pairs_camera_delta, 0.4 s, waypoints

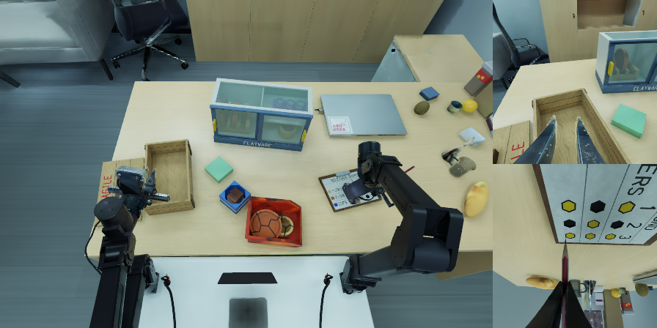R 448 78 884, 57 30 76, -26 -82 52, 5. L -279 26 769, 15 -74 65, 99 15 -7, 19. Camera 866, 2 -52 -85

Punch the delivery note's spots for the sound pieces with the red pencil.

R: position x=+25 y=+25 z=+3 rotation rx=-9.1 ry=-30.8 rz=+18.9 grip=-5 | L: position x=+1 y=+0 z=+1 rotation rx=-0.3 ry=+0.4 rz=+0.4 grip=+1
